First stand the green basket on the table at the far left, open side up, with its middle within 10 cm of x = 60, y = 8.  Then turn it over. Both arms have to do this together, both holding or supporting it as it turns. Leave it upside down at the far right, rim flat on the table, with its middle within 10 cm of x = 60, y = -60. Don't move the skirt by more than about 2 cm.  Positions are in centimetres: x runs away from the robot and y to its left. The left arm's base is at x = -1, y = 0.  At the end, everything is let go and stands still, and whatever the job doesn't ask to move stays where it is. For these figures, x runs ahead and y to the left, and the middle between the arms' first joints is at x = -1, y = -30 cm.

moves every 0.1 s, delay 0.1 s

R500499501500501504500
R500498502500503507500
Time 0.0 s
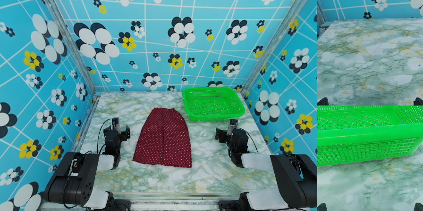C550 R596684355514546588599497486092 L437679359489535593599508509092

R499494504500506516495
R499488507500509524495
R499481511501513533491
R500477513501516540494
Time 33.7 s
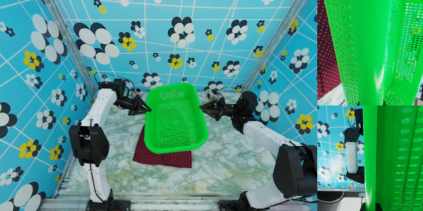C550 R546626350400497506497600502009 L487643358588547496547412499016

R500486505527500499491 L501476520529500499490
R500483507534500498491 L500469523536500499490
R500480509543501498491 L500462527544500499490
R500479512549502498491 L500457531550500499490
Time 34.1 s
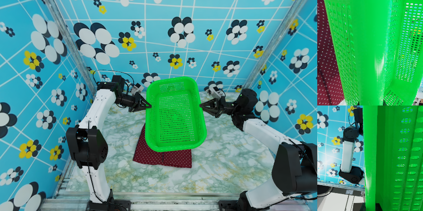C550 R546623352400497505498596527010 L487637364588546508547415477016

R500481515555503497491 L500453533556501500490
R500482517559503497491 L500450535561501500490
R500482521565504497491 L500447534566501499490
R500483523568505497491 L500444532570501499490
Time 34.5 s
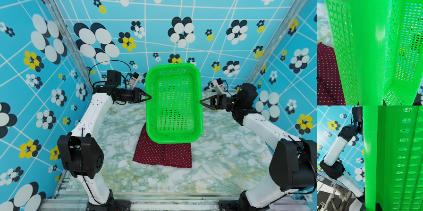C550 R546619355400497503500573569010 L487627373588537529547435440016

R500484527572506497491 L501442529574501500490
R501483530575507498491 L501439527577501500490
R501484534577508498491 L501440521579500501490
R501485537578509498491 L501441515580499502490
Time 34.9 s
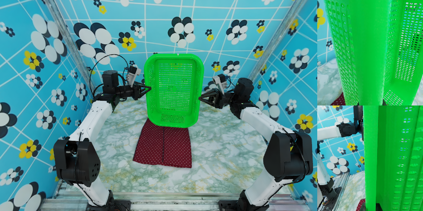C550 R546620362400497501500521598010 L487616381588514544547481414016

R501486541579509498491 L501445509580498503490
R501487544578510498491 L502451506580498503490
R500492546574510498491 L503464503576498504490
R500497547570510498491 L503475500571498504490
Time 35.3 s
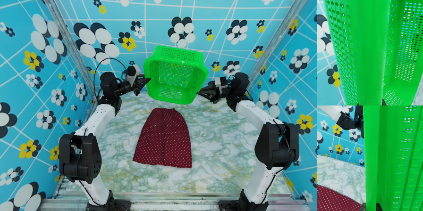C550 R546621372400496500502453588010 L488604384589487544545543422016

R500497545565510498491 L503483497566497504490
R500494544563510499491 L503485495564497505490
R499490540558509499491 L503488493558497504490
R499488538553509499491 L502491494553497504490
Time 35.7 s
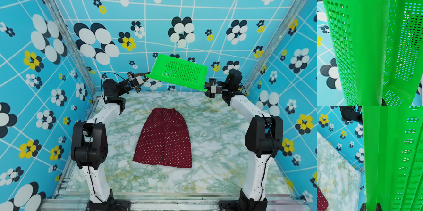C550 R546627385400495500504413549010 L490602384591472531539582458016

R499487534545509499491 L501494495545497502490
R499486530538508499491 L499497497538497501490
R499487523527508499491 L498499499527497499490
R499488518519508500492 L497501501519498498490
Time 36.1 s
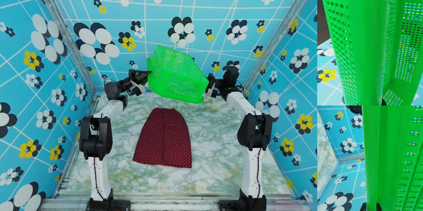C550 R545627393400495500505400508009 L491600382594469517532595497016

R499489512511507500492 L496502502510498496540
R499489510506507500492 L495502504505498495540
R499487509504506500492 L493502506501497493534
R499480504506504500492 L488503515494496492506
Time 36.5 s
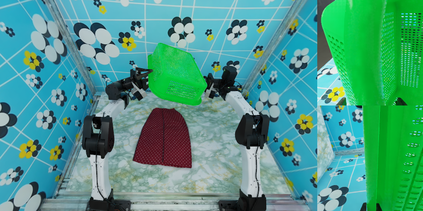C550 R545631396400495505505401510009 L494600377595471509528596510057

R499475500509503500492 L485503519492495491500
R499472497511502500492 L485503521490495490500
R499471497512502500492 L484502521490494490500
R499471496512501500492 L484503522489494490500
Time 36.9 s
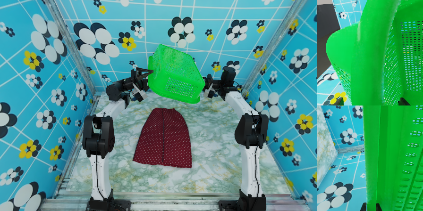C550 R545632397400496506505401513009 L495600376596472508527595513059

R499470496513501500492 L483504522488494490500
R499470496513501500492 L482505522488494490500
R499470496513501500492 L477510521488491492500
R499471496513501500492 L471515520487488494500
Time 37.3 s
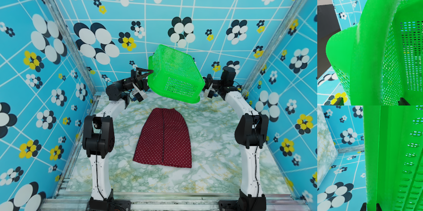C550 R545632397400496506505401513009 L494602376596473509526596513059

R503470493513503500492 L464520518487485497500
R506470490514505500492 L456517516488482499500
R515470483514511500492 L453515515490480500500
R522460476516516499492 L454519516489479501500
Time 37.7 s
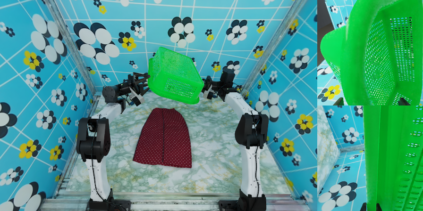C550 R546639396400497509505402519009 L488607375596479517519597512059

R535446469520523498492 L459521518489480500500
R543436467525528497492 L462523520488480500500
R550445465526532496492 L469520522488483498500
R552458467525535495492 L474516522489485496500
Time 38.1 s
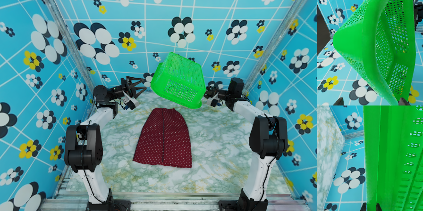C550 R557638385406501533505402519009 L481611374595486527511599513059

R555475471522538493492 L478512522490487494500
R558485474520540492492 L479510521490488493500
R561492479520541489492 L479507521490488493500
R563495483519542486492 L479506520490488492500
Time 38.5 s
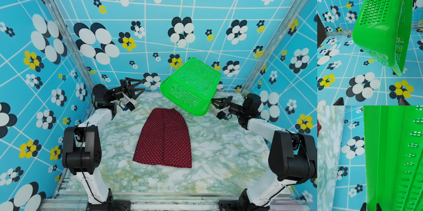C550 R573648373424510565505402521009 L481613374595488528509599513059

R563498491518541484492 L480506520490488492500
R563499496517540483492 L480505519490489492500
R561501504515537483492 L480505520490488492500
R559500508514534483492 L480504520490488492500
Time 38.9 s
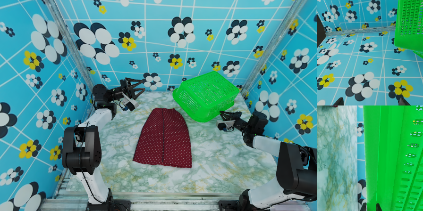C550 R590667367455526586501404529009 L480613374595488528509599512059

R553497512514530484492 L480504520490488492500
R548500514513526485492 L480504519491488492500
R538500514512520487492 L480504519491488492500
R531496515513515488492 L480504519491489492500
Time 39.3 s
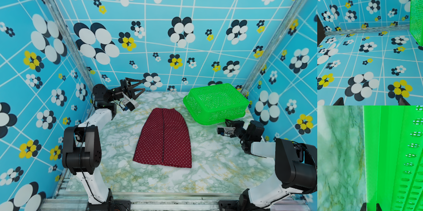C550 R601685366481540590500409540009 L480613375595488528509599512059

R522488516514509489492 L480504519491489492500
R516485518513505490492 L480503519491488492500
R512489515509504492492 L480503520491488492500
R509493514506503494492 L480504520490488492500
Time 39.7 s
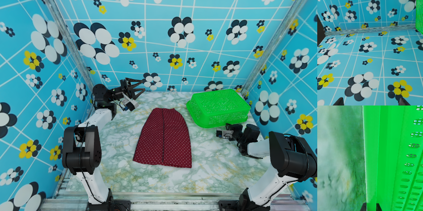C550 R605693366488543589495410543008 L481613374595488528509599512059

R509491514504503495492 L480504520491488492500
R509490515503503496493 L480503519491488492500
R508491513501503497493 L480503519491488492500
R507495511499502497493 L480503519491488492500
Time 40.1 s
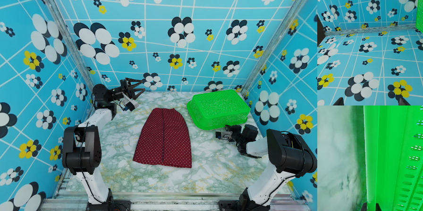C550 R606697367490548587492412547007 L481613374595488528509599512059

R506497510498502498493 L480503519491488492500
R504500509497502498493 L480503519491488492500
R503501506497502499493 L482502519491489492500
R502502504498502500493 L487499516493491493500
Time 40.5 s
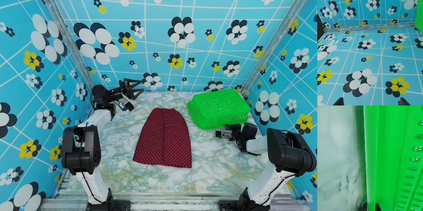C550 R607698369491550586490414549007 L477615376594488533510599508059

R502499503498502500514 L492498513495493494500
R502497502499502500506 L495499511496494495500
R502495502499502500517 L495499510497495496500
R502496500498503500510 L495499510498495496500
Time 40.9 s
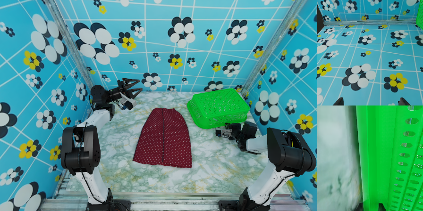C550 R607697370491549586490413549017 L477614377593487534511599506059

R502496496498503500508 L495499510498495496500
R503499490497503500500 L496499510498495496500
R503494481498503500500 L496500510498495496500
R504489473498503500500 L495500510498495496500
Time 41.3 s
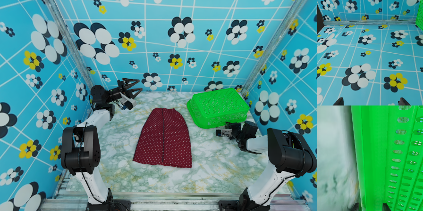C550 R607696368491550586490414549024 L477614377593487534511599506059

R504478468499502500507 L495499510498495496500
R506467467500502500507 L495500510498495496500
R506457470502501499516 L495500510498495496500
R504450475505499498512 L495500510498495496500
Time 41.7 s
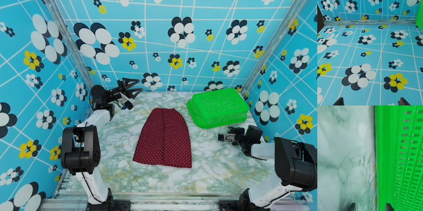C550 R608692356493556583493417555036 L477614377593487534512599506059

R502456482506498498513 L495500510498495496500
R501466486504498499507 L495500510498495497500
R499478493503498499500 L495500510498495497500
R499483498504498499500 L496500510498495497500
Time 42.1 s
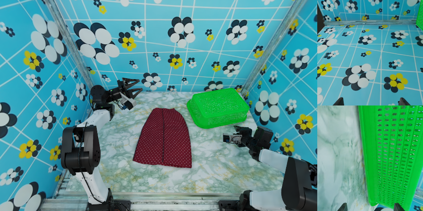C550 R608684350492556582494417556049 L477614377593487534512599505059

R500483503506498498500 L495500510498495497500
R501480505508499498500 L495500510499495497500
R502478506508499497500 L495500510499495497500
R502478507509499497500 L496499510499495497500
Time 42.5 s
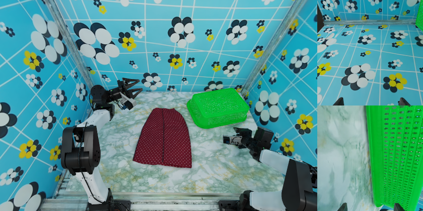C550 R608685349492558581494418557049 L477614377593487534512599505059

R502478507509499497500 L495499510499495497500
R503477508509499497500 L496499510499495497500
R503477508509499497500 L496500510499495497500
R503477508509499497500 L495499510499495497500
R503476508510499497500 L496500510499495497500
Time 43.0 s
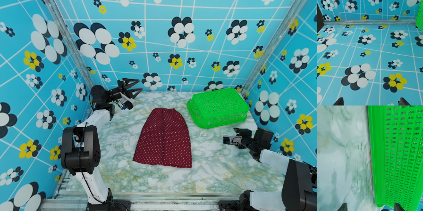C550 R608685349491558581494419558049 L477614377593487534512599505059

R502476508510499497500 L495499510499495497500
R502477508509499497500 L495499510499495497500
R502480508509499497500 L496500510499495497500
R502480508508499497500 L496500510499495497500
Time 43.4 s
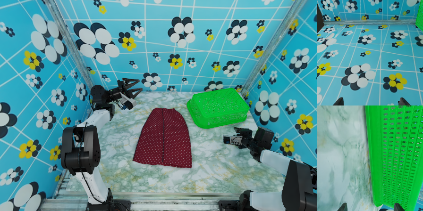C550 R608684349491557581493418557049 L477614377593487534512599505059

R502480508508499497500 L496499510499495497500
R502481508508499497500 L495499510499495497500
R502481508508500497500 L496500510499495497500
R502481508508500497500 L495500510499495497500
R502481508508500497500 L495499510499495497500
R503481508508500497500 L496499510499495497500
R503481508508500497500 L495500510499495497500
R503483507507500498500 L496500510499495497500
R502485506506500498500 L496500510499495497500
R502485506506500498500 L495500510499495497500
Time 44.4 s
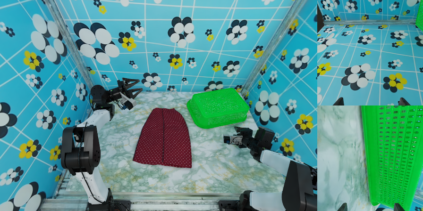C550 R608683350492556583493417555049 L477614377593487534512599505059

R502486506506500498500 L495500510499495497500
R502486506506500498500 L496499510499495497500
R502486506506500498500 L496499510499495497500
R501486505506500498500 L496499510499495497500
R501487505506500498500 L495500510499495497500
R501489504505500499500 L495499510499495497500
R501492503503500499500 L496500509499495497500
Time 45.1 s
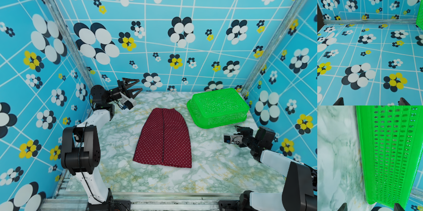C550 R608681350492554584492416553049 L476614377593487535512599505059

R501493502 L496500508499496497500
R500493503 L496501508499496497500
R500494502 L497501507499496498500
R500493502 L497501507499496498500
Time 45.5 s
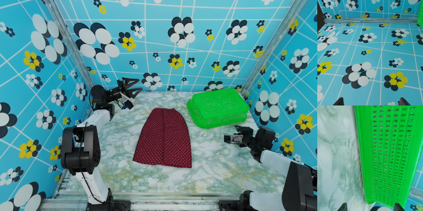C550 R608681350492553584492416553049 L476614378592486536513599505059

R501494502 L497501507499497498500
R501493502 L497501507499497498500
R501494502 L497501507499497498500
R500494502 L497501507499497498500
R500494502 L497501507499497498500
R500494502 L497501507499497498500
R501494502 L497501506499497498500
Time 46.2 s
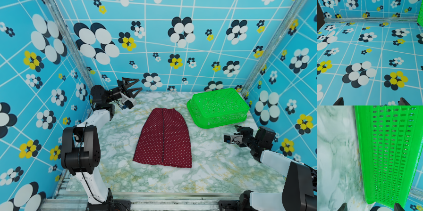C550 R608681350492553584492416553049 L476614378592486537513599505059

R501494502 L498501505499498498500
R500494502 L498502504
R500494502 L499503503
R500494502 L499503503
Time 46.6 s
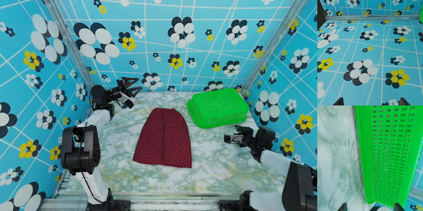C550 R608681350492553584492416553049 L476613379591485538514599506059

R501494502 L499504503
R501494502 L499504503
R501494502 L499504503
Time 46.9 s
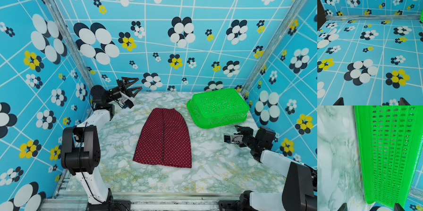C550 R608681350492553584492415553049 L476613379591485538514599506059

done
